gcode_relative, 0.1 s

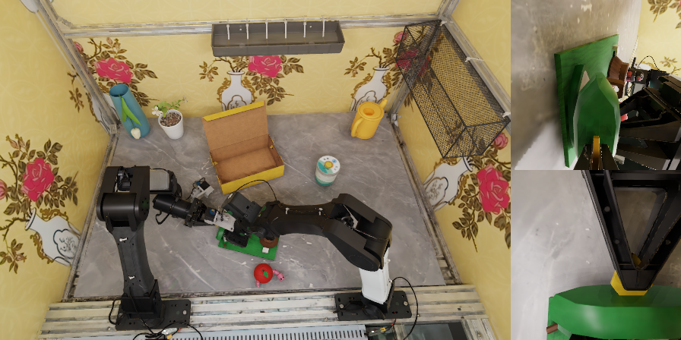R 227 100 34, 15 52 -84, 96 -28 0, 16. L 262 143 44, -27 -90 -34, -10 -33 94, 4. Camera -122 11 919, 55 0 -84, -3 -100 -2

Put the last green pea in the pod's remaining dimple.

T1 G91 G1 X0.0 Y0.0 Z0.0 A0.0 B0.0 C0.0 S10.9
T2 G91 G1 X0.0 Y0.0 Z0.0 A0.0 B0.0 C0.0 S0.0
